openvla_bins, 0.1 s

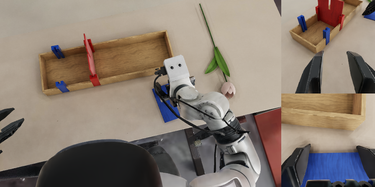R 81 -34 710, -21 -32 93, 94 -31 10, 66. L -288 53 567, 63 -54 56, 74 64 -20, 31. Camera 682, 0 -29 -96

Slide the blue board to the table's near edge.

130 133 127 129 129 131 206 128 128 128 128 128 128 103
